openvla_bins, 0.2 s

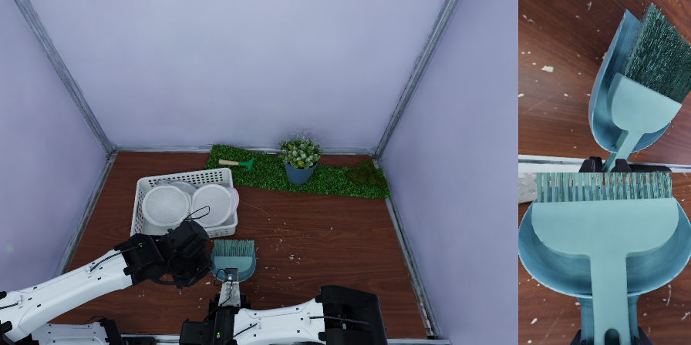R -76 333 776, -4 -13 99, 100 6 5, 30. L -139 260 764, 36 40 84, 76 -64 -3, 16. Camera 907, 0 -63 -77

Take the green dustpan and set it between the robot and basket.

127 128 127 128 127 128 53 128 128 128 128 128 128 42
